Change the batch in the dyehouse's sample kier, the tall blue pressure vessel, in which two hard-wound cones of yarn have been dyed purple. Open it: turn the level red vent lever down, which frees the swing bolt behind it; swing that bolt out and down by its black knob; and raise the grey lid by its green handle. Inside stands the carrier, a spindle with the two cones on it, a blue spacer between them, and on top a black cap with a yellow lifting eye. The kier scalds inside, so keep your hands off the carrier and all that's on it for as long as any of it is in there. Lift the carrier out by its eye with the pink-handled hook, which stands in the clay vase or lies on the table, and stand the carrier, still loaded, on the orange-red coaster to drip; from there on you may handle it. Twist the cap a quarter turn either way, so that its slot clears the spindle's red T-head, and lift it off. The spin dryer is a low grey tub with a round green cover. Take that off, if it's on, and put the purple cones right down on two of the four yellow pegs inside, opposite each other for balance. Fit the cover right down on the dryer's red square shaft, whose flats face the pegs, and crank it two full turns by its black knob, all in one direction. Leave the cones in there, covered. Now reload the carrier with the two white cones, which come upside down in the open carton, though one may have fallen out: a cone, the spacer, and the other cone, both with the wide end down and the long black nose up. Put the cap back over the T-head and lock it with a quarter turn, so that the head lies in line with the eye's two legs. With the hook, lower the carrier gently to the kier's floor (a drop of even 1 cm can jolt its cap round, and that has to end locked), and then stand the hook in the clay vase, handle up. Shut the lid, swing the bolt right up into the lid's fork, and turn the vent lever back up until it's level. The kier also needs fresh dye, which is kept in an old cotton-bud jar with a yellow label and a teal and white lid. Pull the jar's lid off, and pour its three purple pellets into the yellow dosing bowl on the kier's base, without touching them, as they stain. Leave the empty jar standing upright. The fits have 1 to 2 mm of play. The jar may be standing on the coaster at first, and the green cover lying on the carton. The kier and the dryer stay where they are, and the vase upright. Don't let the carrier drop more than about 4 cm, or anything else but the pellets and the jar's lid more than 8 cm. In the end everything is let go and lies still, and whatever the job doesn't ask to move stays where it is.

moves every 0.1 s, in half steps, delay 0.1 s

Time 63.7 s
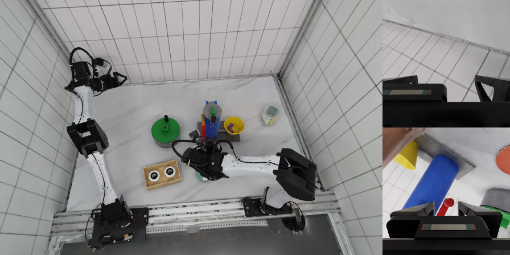C560 R516703351501552585415546473039 L410691430551553568417552521095

R532394461416478506500
R533406457415472502512
R532418452414466500512
R540432475421464505506
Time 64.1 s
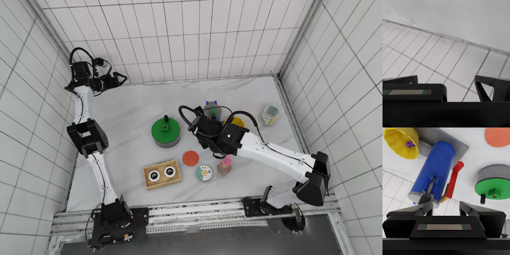C560 R517679352489574566413525457048 L410691430551553568417552521095

R542442498426464510500
R545500520442472509500
R536546532456478506500
R510568513470480504500
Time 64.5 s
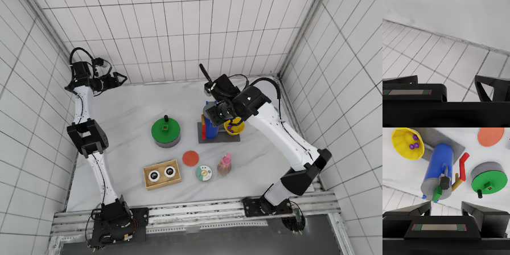C560 R525668360481588544415508448051 L410691430551553568417552521095

R486556505482482507500
R475528497491484508500
R477508497497488511500
R483504497497492511500
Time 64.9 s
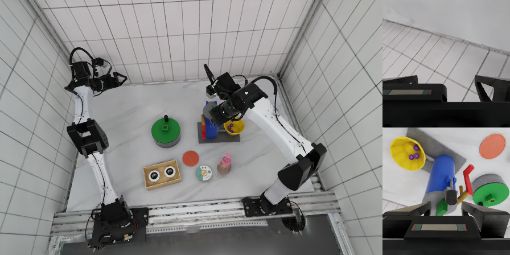C560 R527676362481591536417504444051 L410691430551553568417552521095

R486504494496494510500
R487504493496494507500
R487502493496494507500
R490504493496494507500
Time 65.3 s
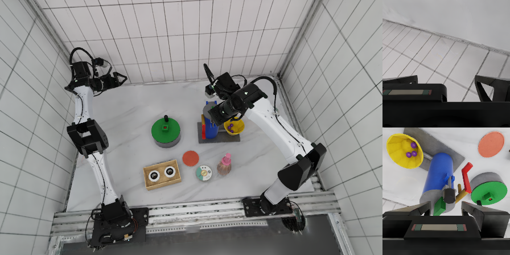C560 R526676362479591535418503443051 L410691430551553568417552521095

R494502494497496506500
R496500496
R499496499
R500494500
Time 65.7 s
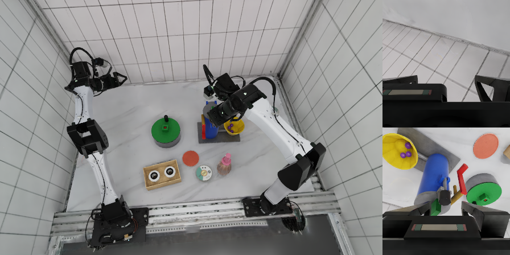C560 R524677361476591533419499441051 L410691430551553568417552521095

R503494500
R503496500
R503496500
R503496500
R503496500
R503496500
R503496500
hold
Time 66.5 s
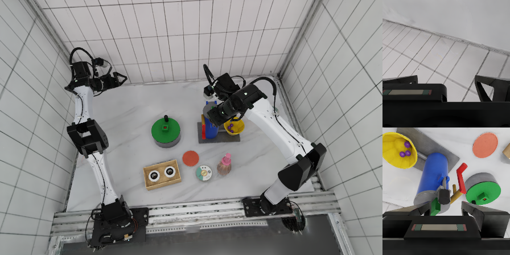C560 R524677361475591533419499441051 L410691430551553568417552521095

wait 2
R499504504
R497508508501502499500
R496510510
R497516511
R494522511
R494524511500502500500
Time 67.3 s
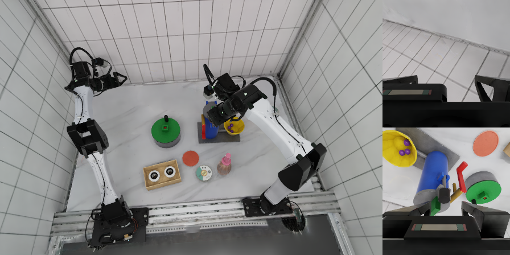C560 R524677361474591534419499441051 L410691430551553568417552521095

R493524513
R494520511
R496518510
R497520511
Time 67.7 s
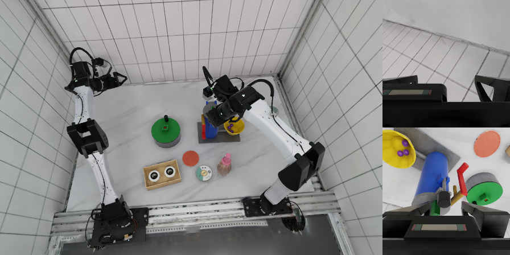C560 R523680362474591534419499441051 L410691430551553568417552521095

R497524508
R497522508500502497500
R497518508
R497512508
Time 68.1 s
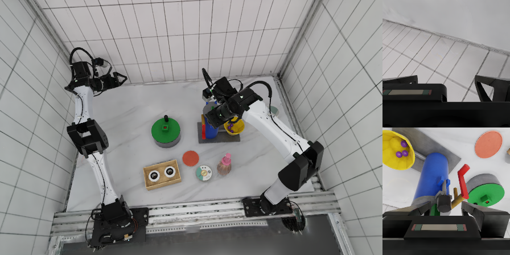C560 R523682363475591533419499441051 L410691430551553568417552521095

R497512506
R499510504
R499510504
R500510503
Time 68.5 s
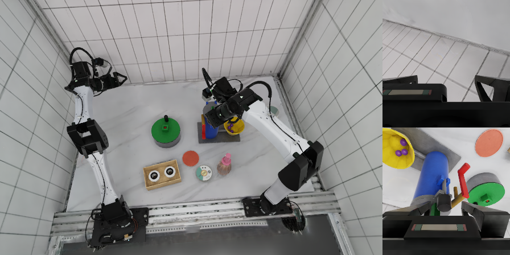C560 R522683363474590534419499441051 L410691430551553568417552521095

R500512503
R500510503
R499510501
R497508503
R499508501
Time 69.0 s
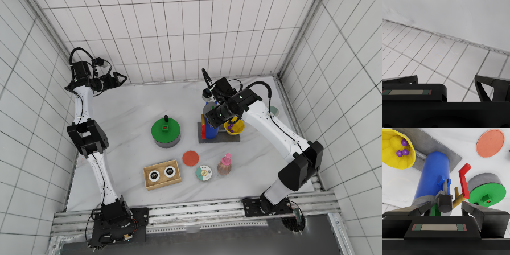C560 R523683363475590534419500441051 L410691430551553568417552521095

R499506501
R499504499
hold
hold
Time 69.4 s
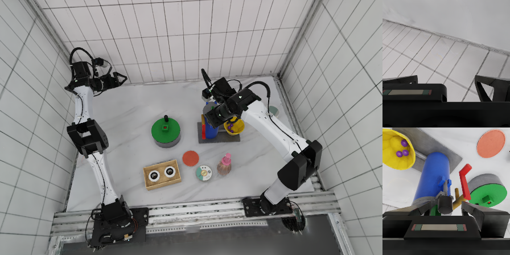C560 R523684364475591534419500441051 L410691430551553568417552521095

hold
R500500500497502500468
R500500500497500500468
R500500500497500500483
hold
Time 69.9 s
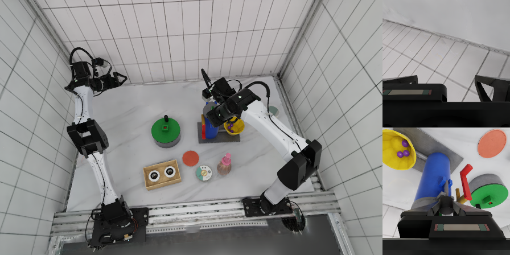C560 R523684364476591534419501442023 L410691430551553568417552521095

hold
hold
R494486503513500502506
R491474508525500503500
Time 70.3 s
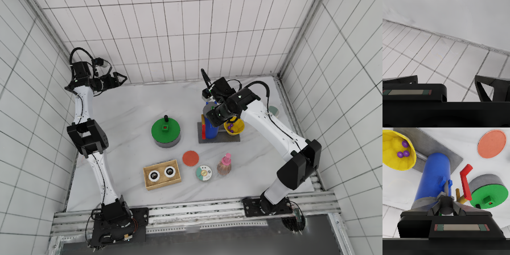C560 R523684364476591534419501442023 L410691430551553568417552521095

R494470508541504505500
R493466507555506508500
R493466504562506509500
R494464503565506509500
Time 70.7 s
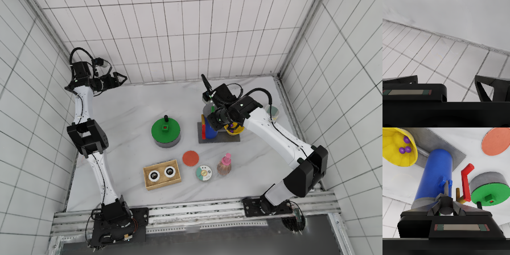C560 R523684362476586545419508442023 L410691430551553568417552521095

R496462501565506509500
R496462501565506509500
R497460500565506509500
R499460499566506511500
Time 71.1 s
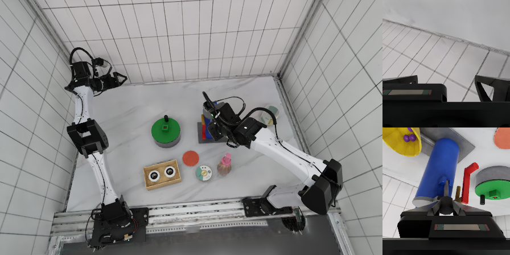C560 R523685360475572565418521446023 L410691430551553568417552521095

R499460496565506512500
R499458496563506514500
R497466494556504512500
R496470493549502511500
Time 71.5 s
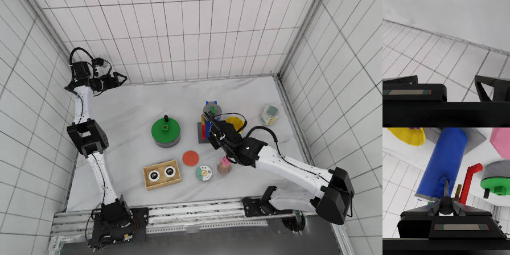C560 R523686357475553581418533453023 L410691430551553568417552521095

R496472493541502510500
R496476496531500509500
R497480497521500507500
R499484499514500506500
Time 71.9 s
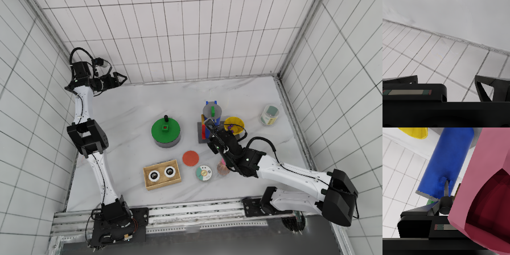C560 R523686356475541587418539458023 L410691430551553568417552521095

R499490499511498506500
R500494497510498504500
R501500496508498503500
R500500497507498502500
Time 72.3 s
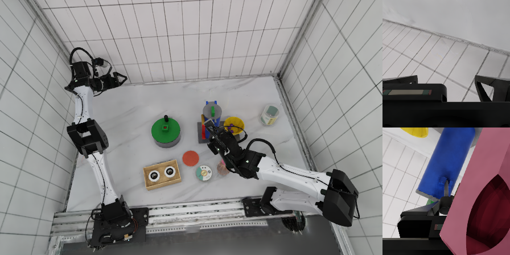C560 R523687356474539588418539459023 L410691430551553568417552521095

R500498497507498502500
hold
hold
hold
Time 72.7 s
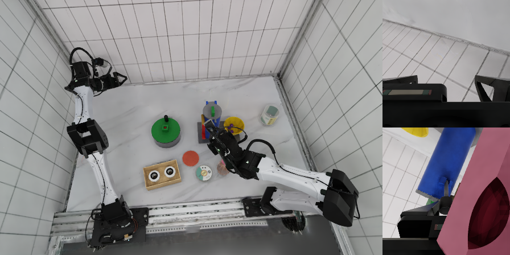C560 R523687356474538589418540459023 L410691430551553568417552521095

hold
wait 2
R500498497504498501515
R500498497504498501515
R500498497506500503509
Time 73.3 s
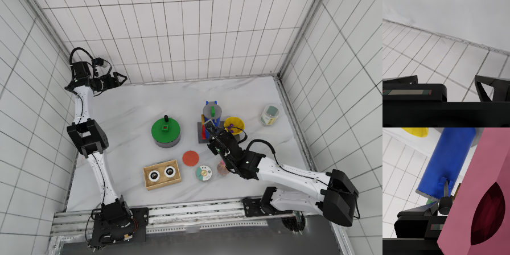C560 R523687355474539589418540459033 L410691430551553568417552521095

R499492499504500504500
R500486500506500506500
R501484501504502504500
R514488483500504500500 L528484498509510497471
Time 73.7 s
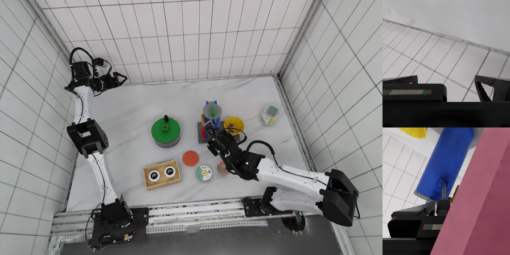C560 R523688355473538589419541458037 L410691430551553568417552521095

R527494465497508494500 L555468494516518493471
R523488458497504497500 L592450477526530492484
R519484462500504500500 L619412465538540491500
R516494479 L639388451548544492500
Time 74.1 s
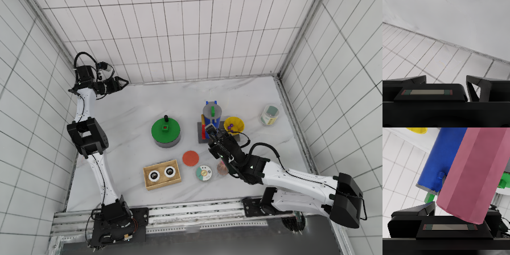C560 R523684350471535589419540458037 L416695428557551564421556525067

R513504490497506497500 L644380444554546492500
R514510500496508496500 L640400434551544495500
R511510500496506496500 L635422433548542498500
R511510500496506496500 L633440427545540498500
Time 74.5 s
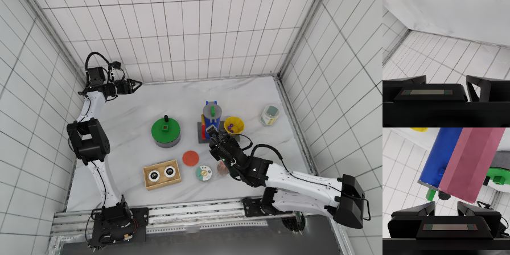C560 R524682348471534589418539458037 L437685418572538558431553549067

R510510499496504496500 L633448424544540499500
R508508500496504499500 L630450421545538501500
R506504500 L626448420548538501500
L624450418548536501500
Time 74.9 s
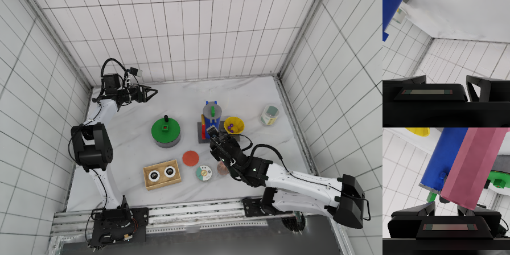C560 R525684348473536589418540459037 L458684405582530548443546568067

L623454417549534502500
R499494501 L621458418549532502500
R499494501 L618462421551528504500
R499494501 L616462421552526502500
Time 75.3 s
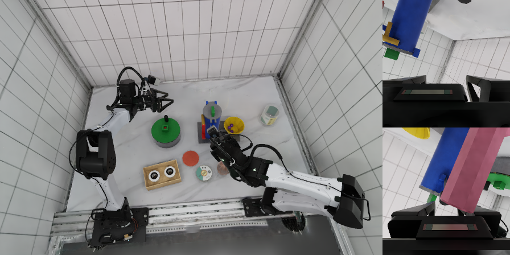C560 R525684348473537589418540459037 L478682392590524537457533584067

R499494501 L614462422552524502500
R499494501 L613462424551520501500
R499496501 L611462425551518498500
L604476438541514499500
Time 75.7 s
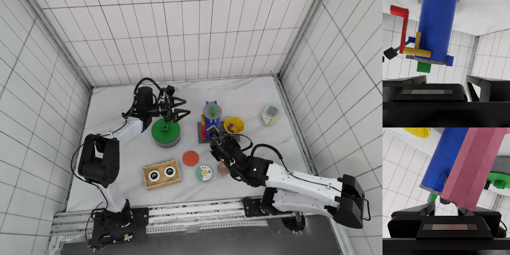C560 R525684348473537589418540459037 L498681377595519525472516595067

L595488452533510499500
L571482484523502497500
L554480506516498496500
L532488522510494499500
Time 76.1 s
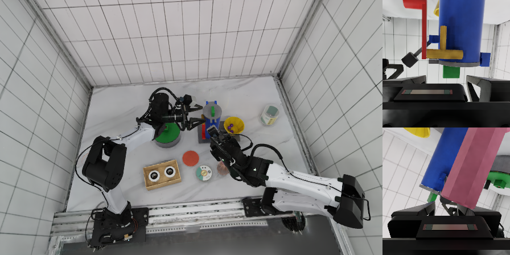C560 R525684348473537589418539459037 L514679367597515518481503598067

L518490530507492499500
L510492521506494497500
L505494517504494499500
L505494514504496499500
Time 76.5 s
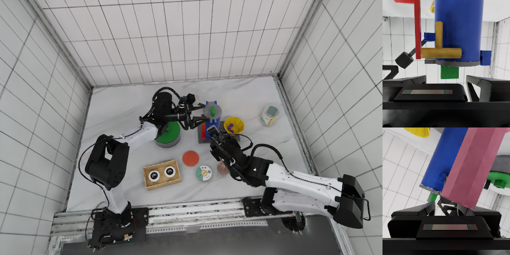C560 R525684348473537589418539459037 L516678369597515519480501598067

L507492513504496499500
L507492513504496499500
L504494510
L503496506
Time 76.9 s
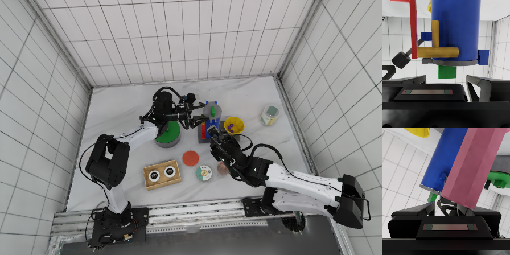C560 R525684348473537589418539459037 L516678370597514521479501598067

L503498503
hold
hold
hold
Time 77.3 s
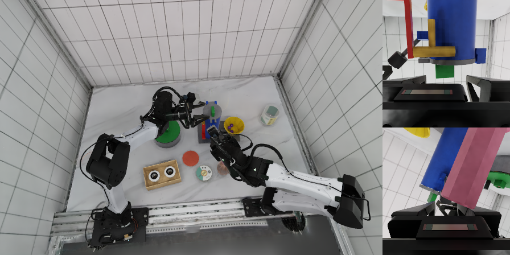C560 R525684348473537589418539459037 L516678371597514522478499598067

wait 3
L504498501
L511498503
L513500504
L514504503
L513506504
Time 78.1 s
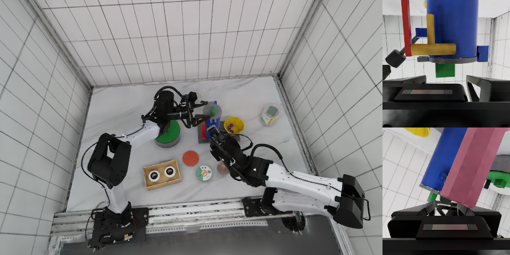C560 R525683348473536589418539459037 L518677372597513521479499598067

L515506504
L515506504
L511504503
L510504504
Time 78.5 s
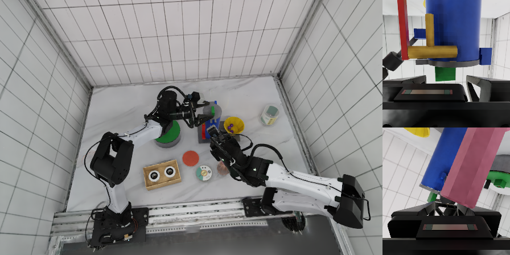C560 R525683348473536589418539459037 L521678372597513521479499598067

L513502504
L515504504
L517506503
L513504504
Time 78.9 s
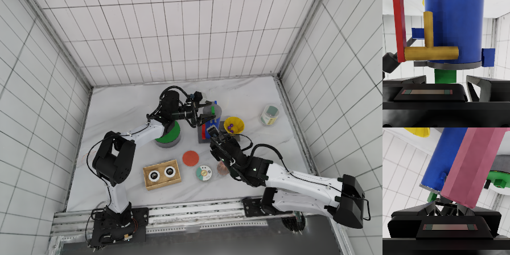C560 R525683348473536589418539459037 L523678372597513521479499598067

L506502503
hold
hold
hold
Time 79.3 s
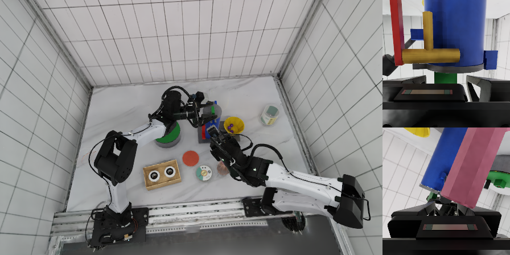C560 R525683348473536589418539459037 L525678373597514521479500598067

L499500501499500499462
L499500501500500497462
L500500500499500499479
L499502501500498500494
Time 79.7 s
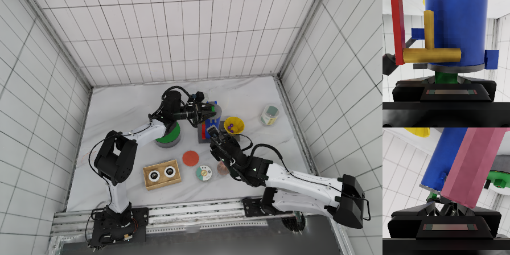C560 R525683348473536589418539459037 L525678372597513521479500598035

L499502501500498500494
L499502501500498500494
L494508500487500501504
L492514497475502502500
L490508501459502504500
L490504504445502503500
L490500507433502503500
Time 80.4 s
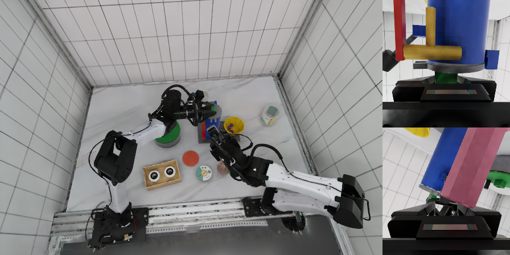C560 R525683348473536589418539459037 L525677373597514520479506598035

L489498508431502503500
L487498510428502503500
L487498510428502503500
L489500511429502502500
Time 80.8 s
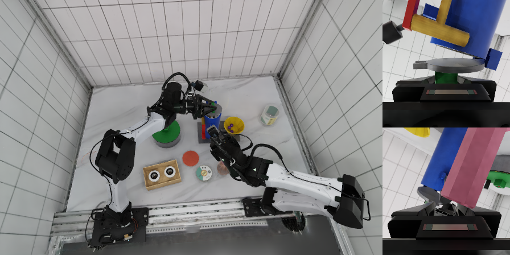C560 R525683348473536589418539459037 L525673376597518516479532592035

L489500511429504502500
L487500513429504502500
L487500513429504502500
L487502513429504502500
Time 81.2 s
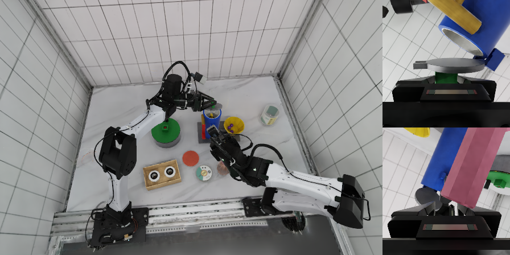C560 R525683348473536589418539459037 L524670379597520510480557579035

L487502513431504500500
L486504514431504500500
L486504514431504500500
L486506514431504500500
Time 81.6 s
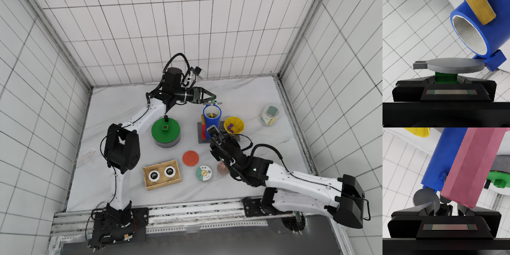C560 R525683348473536589418539459037 L524669384598521505480578560035

L486506514432504502500
L486506514432504502500
L486508514431504500500
L487508515434504500500
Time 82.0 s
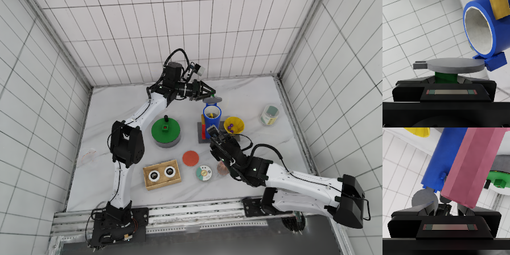C560 R525683348473536589418539459037 L524668389598520499481591536035

L486508517434504500500
L486506517436506498500
L487506515443506499500
L487502510456504498500
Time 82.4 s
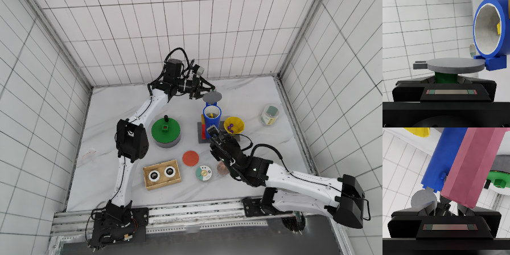C560 R525683348473536589418539459037 L524669393598518494482598512035

L489504506462504498500
L491504503466504500500
L494506506463504499500
L494504503469504500500
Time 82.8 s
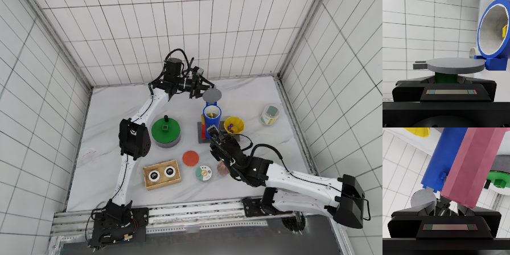C560 R525683348473536589418539459037 L524670396598516491483598493035

L496504501477504500500
L497504500483502500500
L497502500486502500500
L497500497492502500500
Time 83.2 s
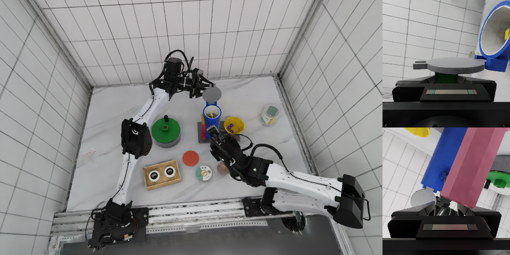C560 R525683348473536589418539459037 L524671398598515490484597483035

L499500496494504500500
L497500494
L497500494
L497498494
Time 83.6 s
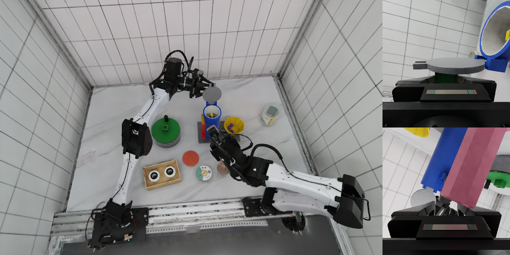C560 R525683348473536589418539459037 L524671398598514489484597481035

L497498494
L496498493
L496498493
L496500493
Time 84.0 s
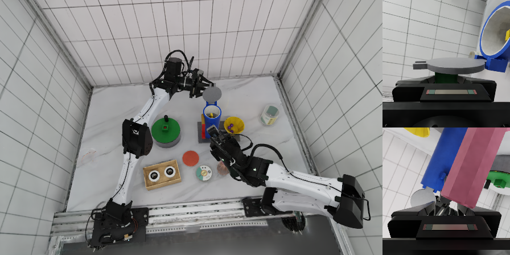C560 R525683348473536589418539459037 L524671398598514489484597481035

L496500493
L497500494
L497500494
L497500494
